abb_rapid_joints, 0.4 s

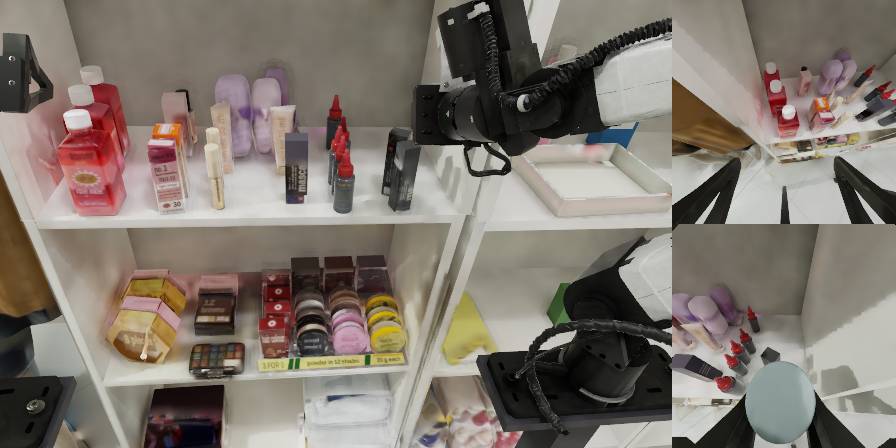R joints 36 58 28 -2 32 17, 300 -200 164, 90 1 -44, 1 -100 2, 41. L joints -5 33 41 -42 2 1, 232 283 225, 82 -11 -56, -13 -99 1, 94. Camera -257 2 420, 79 -12 -61, -10 -99 5
T_ROB_R: MoveAbsJ [36.3,57.7,27.9,-1.5,31.6,16.7], vmax, fine, tool0;
T_ROB_R: g_MoveTo 40.8;
T_ROB_L: MoveAbsJ [-5.3,33.4,41.1,-42.0,2.1,1.0], vmax, fine, tool0;
T_ROB_L: g_MoveTo 94.0;

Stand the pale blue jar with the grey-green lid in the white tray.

T_ROB_R: MoveAbsJ [32.1,38.5,23.4,-23.0,21.1,13.9], vmax, fine, tool0;
T_ROB_R: g_MoveTo 35.6;
T_ROB_L: MoveAbsJ [-20.9,34.9,32.9,-26.5,-9.6,-5.7], vmax, fine, tool0;
